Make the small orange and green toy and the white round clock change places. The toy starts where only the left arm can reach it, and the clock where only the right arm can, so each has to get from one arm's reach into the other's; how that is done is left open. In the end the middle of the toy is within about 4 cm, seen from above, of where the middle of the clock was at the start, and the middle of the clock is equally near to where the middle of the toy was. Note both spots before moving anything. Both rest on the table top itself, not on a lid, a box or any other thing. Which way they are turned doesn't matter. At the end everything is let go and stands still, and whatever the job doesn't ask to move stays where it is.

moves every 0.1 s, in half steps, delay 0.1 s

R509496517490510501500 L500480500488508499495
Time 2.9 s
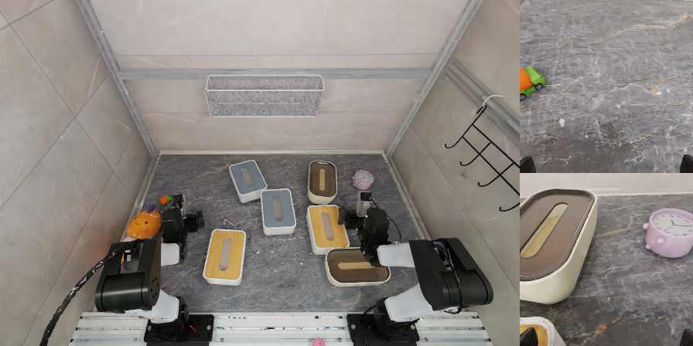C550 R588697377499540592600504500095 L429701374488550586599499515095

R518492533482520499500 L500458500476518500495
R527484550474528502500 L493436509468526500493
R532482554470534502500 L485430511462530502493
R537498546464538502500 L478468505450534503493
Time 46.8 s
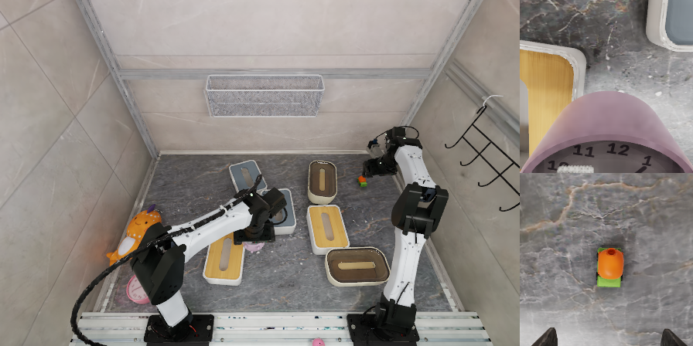C550 R616695414494595531599501515069 L494689339494599512599505509079

L438496538500506494500
L448498529500506494500
L450496529500506494500
L450494531499508492500
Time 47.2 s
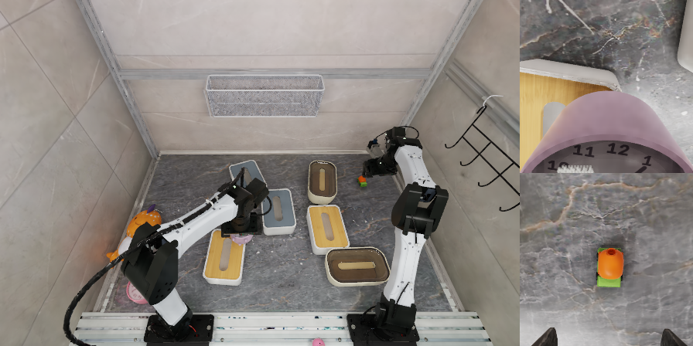C550 R616695414494595531599501515069 L484689345494599512599505510079

L440494538501506492500
L452494531501506492500
L454494529501508492500
L452496533501508492500
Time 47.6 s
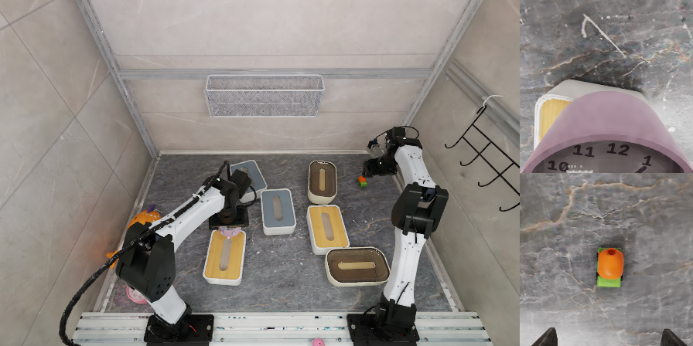C550 R616695414494595531599501515069 L473689351494599511599505512079

L441494542501506492500
L454494535504506494500
L458494539504508494500
L457494547503508492500
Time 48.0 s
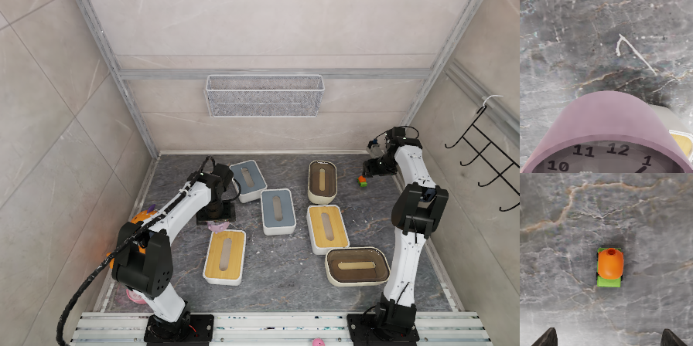C550 R616695414494595531599501515069 L463689355494599510599505513079

L446496558503508492500
L455498547504506494500
L457498545504508494500
L457498547504508494500
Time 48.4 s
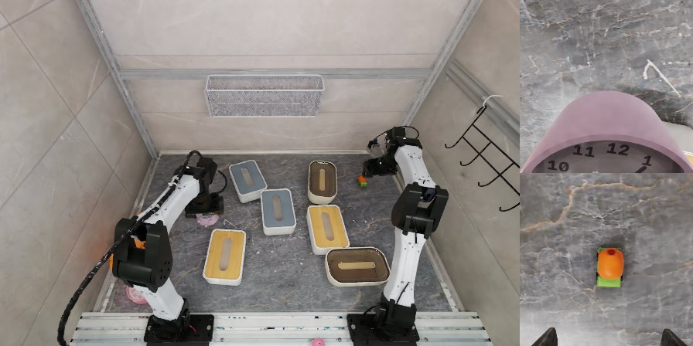C550 R616695414494595531599501515069 L453688362494599510599504514079

L446496558504506494500
L453498547504504494500
L455498543502506494500
L453498543502508494500
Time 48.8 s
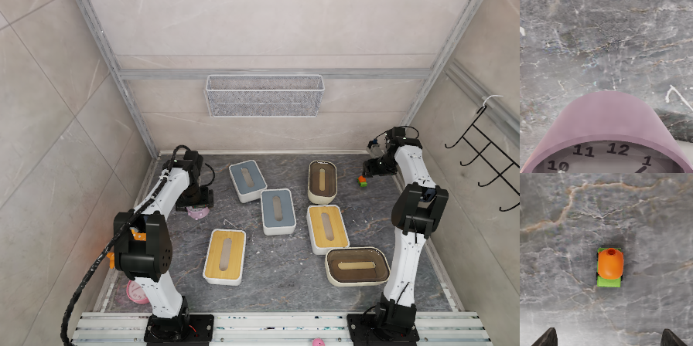C550 R616695414494595531599501515069 L443688369494599510599504515079

L441498554502506494500
L451500541502504494500
L452502537502506494500
L452502537500506494500
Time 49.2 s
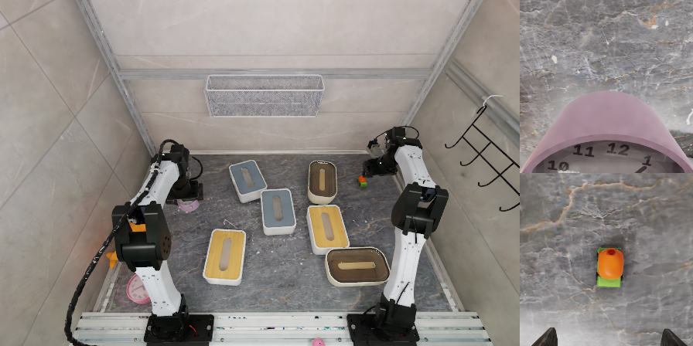C550 R616695414494595531599501515069 L433688376494599511599504516079

L441500550502506494500
L451500541502504494500
L452502537502504494500
L452504537499506492500
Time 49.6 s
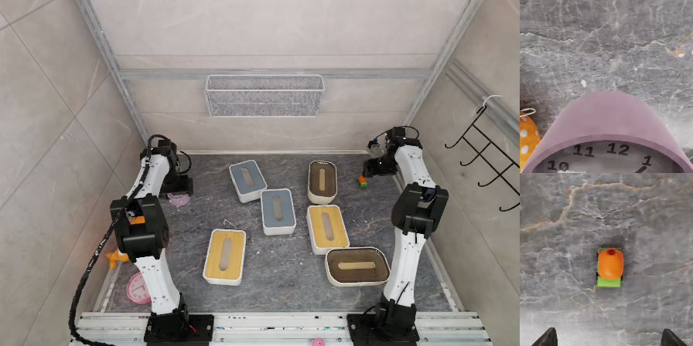C550 R616695414494595531599501515069 L423688382494599511598504517079

L441504548499504492500
L452506537499504492500
L454520531499504492500
L458528529499504492500
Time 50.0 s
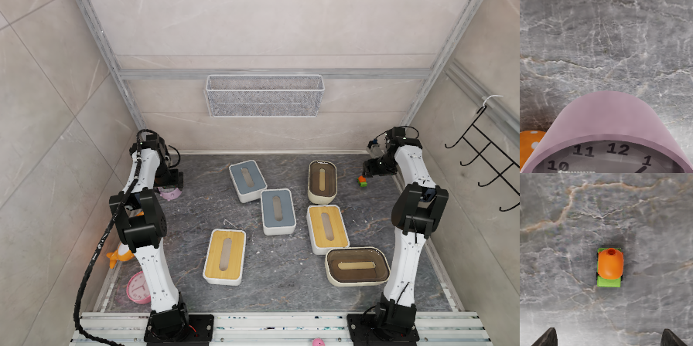C550 R616695414494595531599501515069 L413689389494599511598504518079

L447536542499504492500
L456530535501502492500
L470548526502504494500
L483562517501504492500
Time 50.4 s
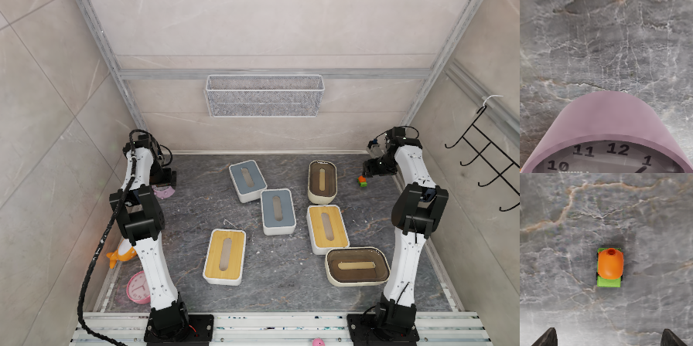C550 R616695414494595531599501515069 L404694394494599510598504519079

L484580525504504494500
L487572523503502492500
L487576519504502494500
L489572519506502494500
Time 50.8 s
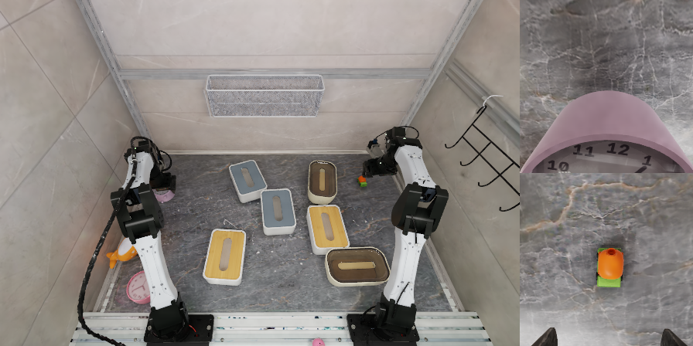C550 R616695414494595531599501515069 L402703395495599508598504519079

L495564518506502494500
L497560516506502494500
L501542512506502494500
L501526510506502494500
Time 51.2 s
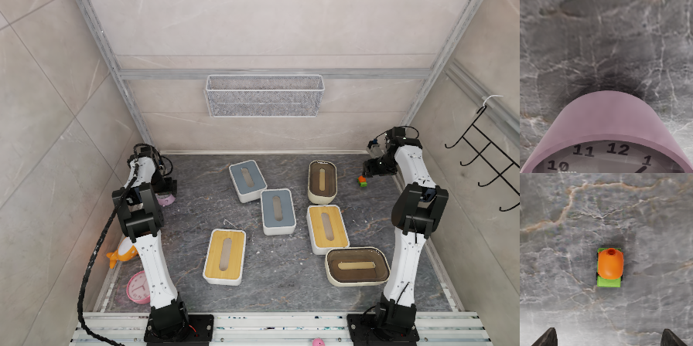C550 R616695414494595531599501515069 L401711396495600508598504519079

L501516512506502494516
L501514510506502494516
L503516508504502494510
L502516506504502494500
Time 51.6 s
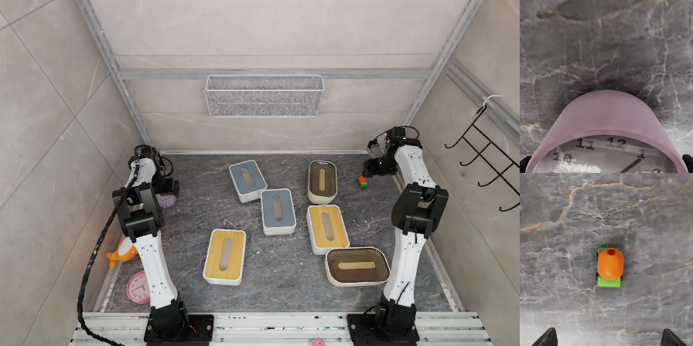C550 R616695414494595531599501515069 L400711397494599510598504519094

L504516504502502494500
L504516500
L506486494
L505456490
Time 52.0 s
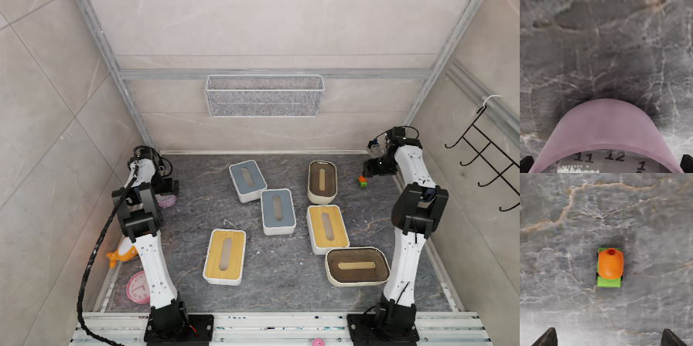C550 R616695414494595531599501515069 L400713398497599512598501518094

L503410484
L503370484
L501356486
L505362478
